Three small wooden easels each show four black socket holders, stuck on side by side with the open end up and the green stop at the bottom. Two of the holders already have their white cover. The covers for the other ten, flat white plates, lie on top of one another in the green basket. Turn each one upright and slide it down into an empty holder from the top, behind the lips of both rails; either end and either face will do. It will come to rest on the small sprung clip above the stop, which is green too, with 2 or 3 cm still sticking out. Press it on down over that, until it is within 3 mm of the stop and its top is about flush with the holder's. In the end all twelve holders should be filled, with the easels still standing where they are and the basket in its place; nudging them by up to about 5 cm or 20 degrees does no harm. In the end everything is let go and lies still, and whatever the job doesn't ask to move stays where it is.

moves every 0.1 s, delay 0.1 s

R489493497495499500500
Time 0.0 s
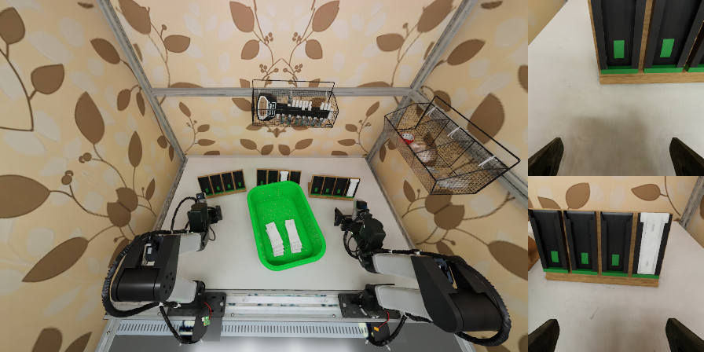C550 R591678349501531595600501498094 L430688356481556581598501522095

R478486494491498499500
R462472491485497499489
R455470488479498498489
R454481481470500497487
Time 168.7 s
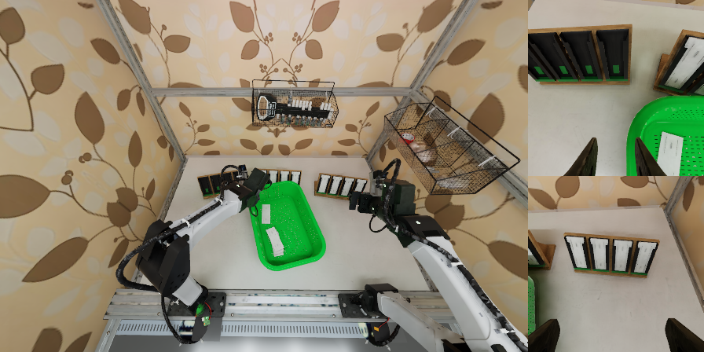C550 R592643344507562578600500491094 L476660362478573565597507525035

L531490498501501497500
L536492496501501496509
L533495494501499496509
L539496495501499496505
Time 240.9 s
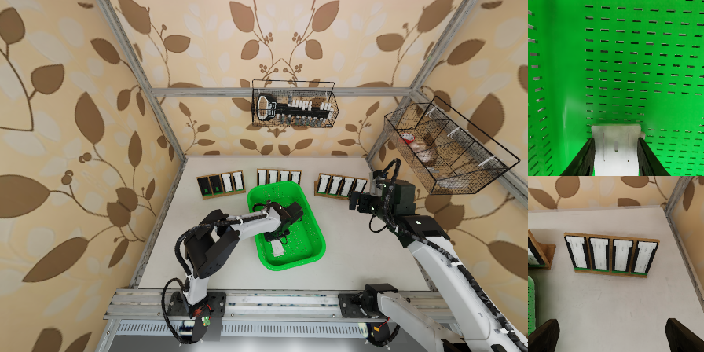C550 R592643344507562578600500491094 L508695327493598520596501530038

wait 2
L500484500500500500506
L500470501
L499449502501500500500
L499432504503500499500
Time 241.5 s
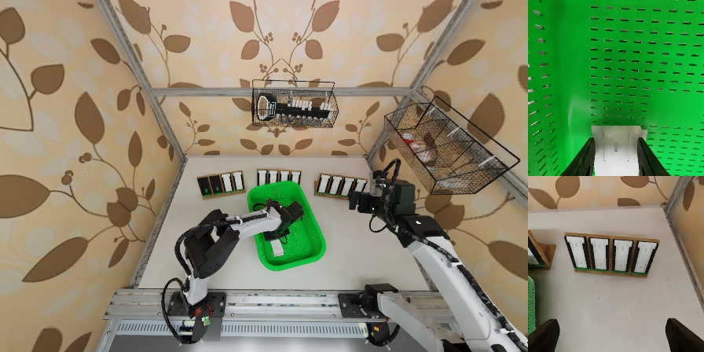C550 R592643344507562578600500491094 L508692327492598519595502530038

L494420503505500500500
L487416502506500501500
L471424508509501505500
L456432515513501508500
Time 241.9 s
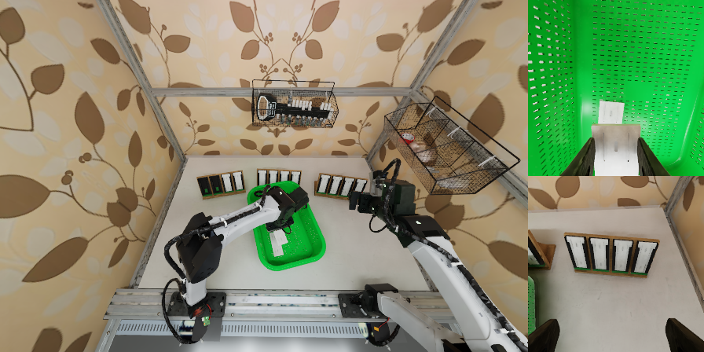C550 R592643344507562578600500491094 L510670329496597523596497529038

L448450520515501509500
L449461523516501508500
L453470524517502507500
L466481518513503507500
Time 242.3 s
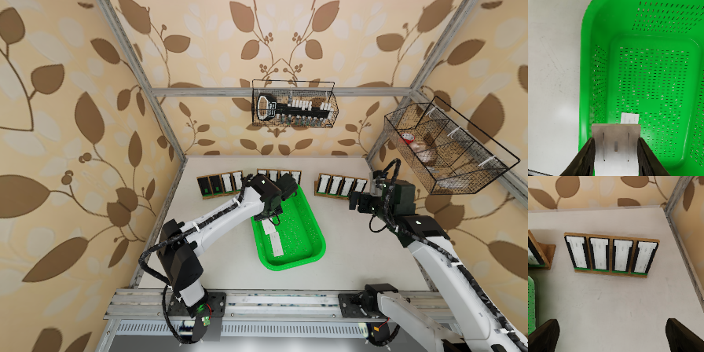C550 R592643344507562578600500491094 L496656335491594534596498529038

L469485521514503506500
L469486525516503505500
L463485528518503504500
L471482525517502503500
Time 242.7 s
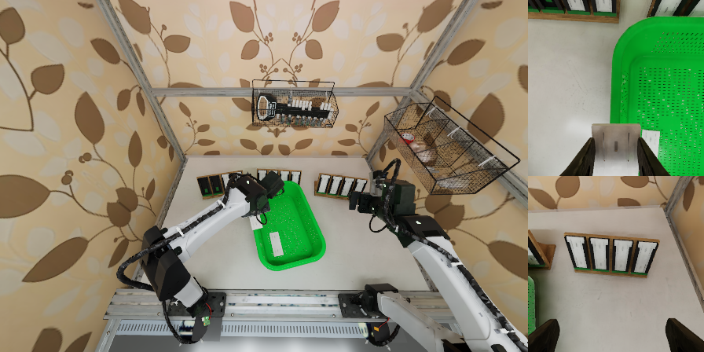C550 R592643344507562578600500491094 L485655339486590542596503527038

L473481527519503502500
L472484530519503503500
L466486532520503503500
L473484529518502503500
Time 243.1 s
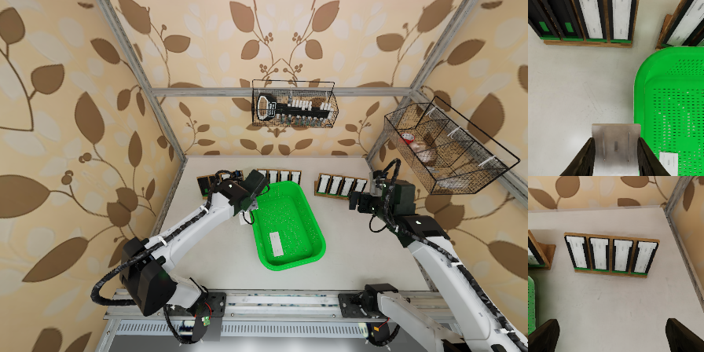C550 R592643344507562578600500491094 L474654344484584551597502526038

L476481530520503502500
L474480531521503503500
L468482533522503503500
L474480529519502502500
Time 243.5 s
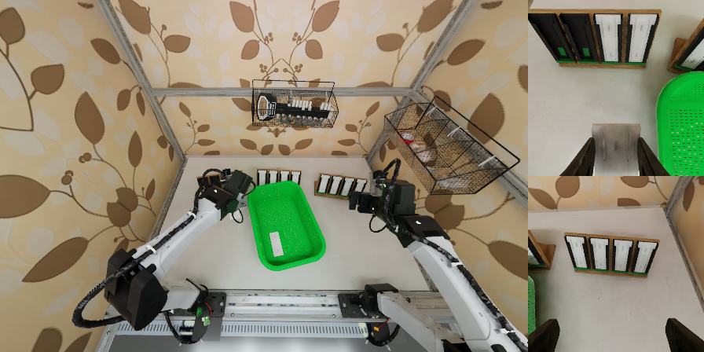C550 R592643344507562578600500491094 L463655350482578560597503525038

L477477531520503502500
L479477532521504502500
L478479530520504501500
L479478528519504501500
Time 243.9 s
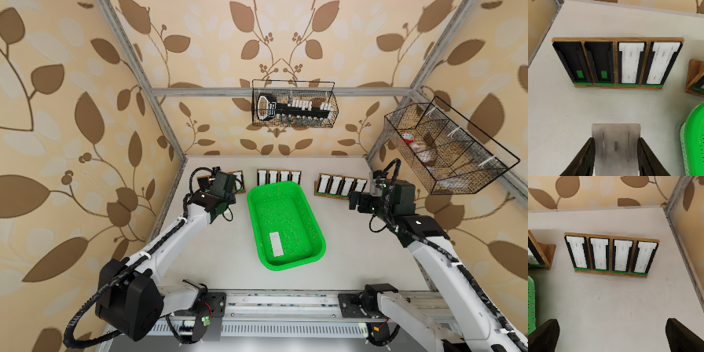C550 R592643344507562578600500491094 L452655356479570568597504525038

L490475524518504500500
L494474522517504499500
L496475520516504499500
L494476518515503499500
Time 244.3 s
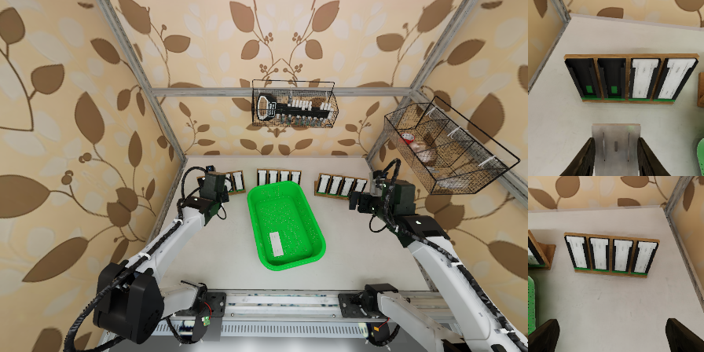C550 R592643344507562578600500491094 L446655360479564574597504524038

L494477516514503499500
L496477515514502499500
L496476515514502499500
L496477514513502499500
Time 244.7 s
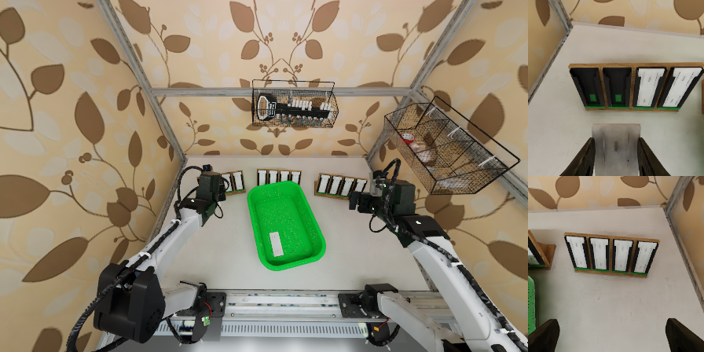C550 R592643344507562578600500491094 L443655362480561576597504523038

L496477514513502499500
L498477512512502499500
L501478511511501499500
L502478509511501499500
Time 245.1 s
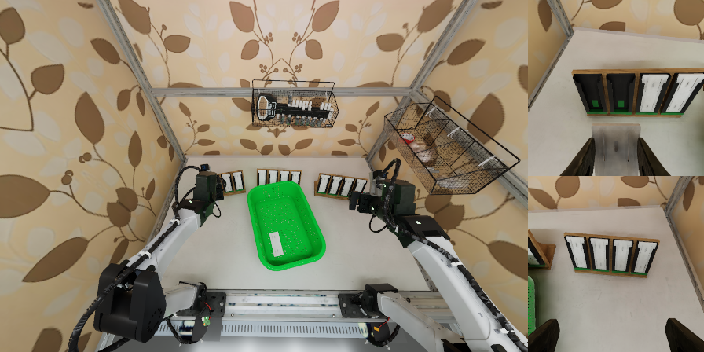C550 R592643344507562578600500491094 L441655364480559578598504522038

L502478509510501499500
L502479508510501499500
L502479508510501499500
L502481507509500499500
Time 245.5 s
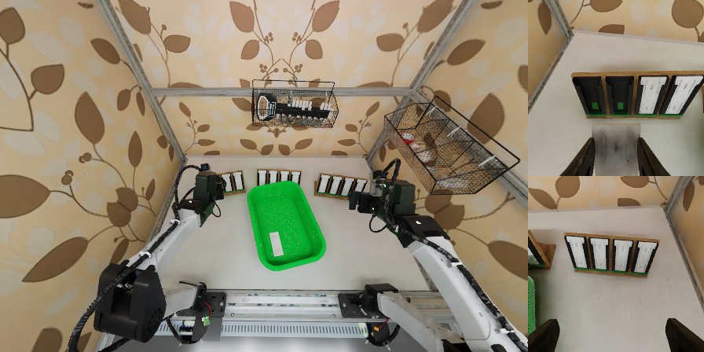C550 R592643344507562578600500491094 L441654365481557580598503521038

L501485506507500499500
L501491504504500499500
L501496502
hold
